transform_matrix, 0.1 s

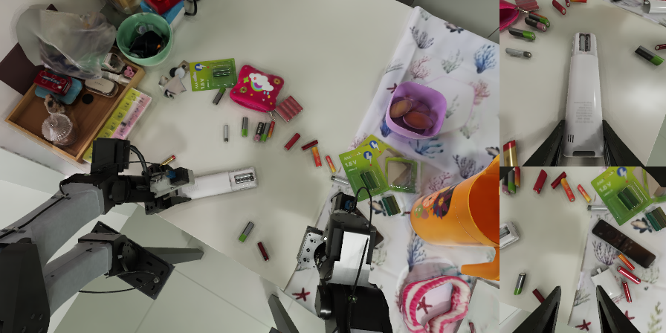R 250 -119 82, 38 18 -91, 24 -97 -9, 50. L 200 199 13, 46 -56 -69, -76 -65 2, 48. Camera 155 -8 758, 22 13 -97, 49 -87 0
right matrix: 0.895 0.236 0.377 0.250 0.181 -0.968 0.176 -0.119 0.407 -0.090 -0.909 0.082; gripper: 0.050
left matrix: 0.461 -0.762 0.455 0.200 -0.519 -0.648 -0.558 0.199 0.719 0.021 -0.694 0.013; gripper: 0.048

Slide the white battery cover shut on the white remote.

right matrix: 0.716 0.568 0.405 0.246 0.470 -0.822 0.322 -0.155 0.516 -0.040 -0.856 0.095; gripper: 0.060
left matrix: 0.461 -0.762 0.455 0.200 -0.520 -0.647 -0.558 0.199 0.719 0.020 -0.694 0.013; gripper: 0.004
